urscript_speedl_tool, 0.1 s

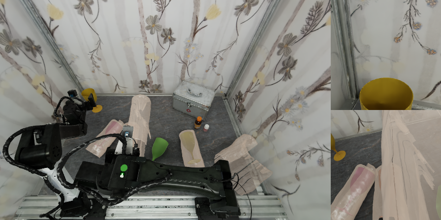R -147 478 232, -14 44 89, 96 27 2, 4. L -487 588 579, -22 1 97, 97 0 22, 93. Camera 797, 0 78 63, 100 0 0

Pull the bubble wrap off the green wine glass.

speedl(in_tool([0.000, 0.000, 0.000, 0.00, 0.00, 0.00]), a=5) # right
rq_move(255) # right
speedl(in_tool([0.000, -0.007, -0.004, 0.00, 0.00, 0.00]), a=5) # left
rq_move(0) # left
